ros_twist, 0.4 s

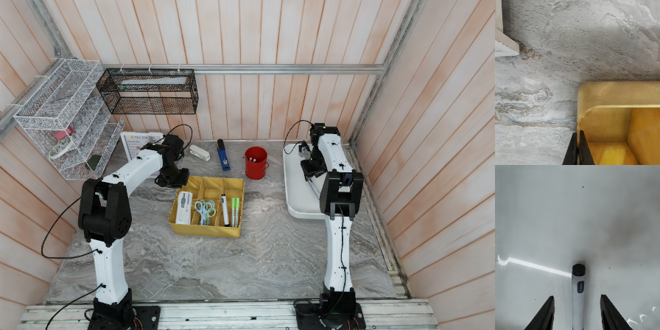R 493 -331 49, 2 -1 -100, 32 -95 1, 45. L 439 199 73, 19 -3 -98, -9 -100 1, 3. Camera -124 -59 878, 64 -1 -77, -1 -100 0

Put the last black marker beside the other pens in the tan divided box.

right_twist: {linear: {x: -0.029, y: 0.003, z: -0.084}, angular: {x: 0.06, y: 0.04, z: 0.01}}
right_gripper: {position: 0.045}
left_twist: {linear: {x: 0.000, y: 0.000, z: 0.000}, angular: {x: 0.00, y: 0.00, z: 0.00}}
left_gripper: {position: 0.000}
